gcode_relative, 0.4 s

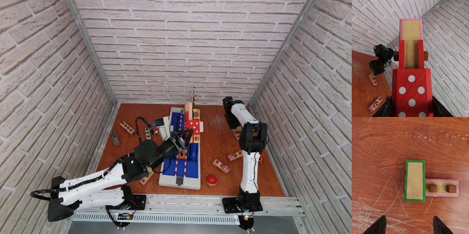R 480 -351 77, 11 -42 -90, -98 -18 -3, 56. L 195 3 412, 66 -74 10, -49 -34 80, 46. Camera -118 50 890, 63 1 -78, 2 -100 1

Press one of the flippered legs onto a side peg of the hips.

T1 G91 G1 X0.1 Y0.2 Z0.5 A0.0 B0.0 C0.0 S55.8
T2 G91 G1 X0.0 Y0.0 Z0.0 A0.0 B0.0 C0.3 S0.1
